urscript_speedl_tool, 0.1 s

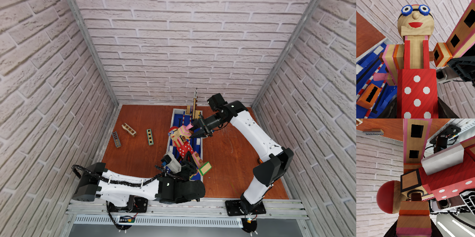R 60 563 365, -86 43 -26, 34 10 -93, 31. L 38 623 287, 14 12 98, 66 -75 0, 46. Camera 890, 1 78 63, 100 -1 0

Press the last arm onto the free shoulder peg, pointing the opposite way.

speedl(in_tool([0.000, 0.000, 0.000, 0.00, 0.00, 0.00]), a=5) # right
rq_move(255) # right
speedl(in_tool([-0.001, -0.004, 0.000, 0.00, 0.00, 0.00]), a=5) # left
rq_move(255) # left
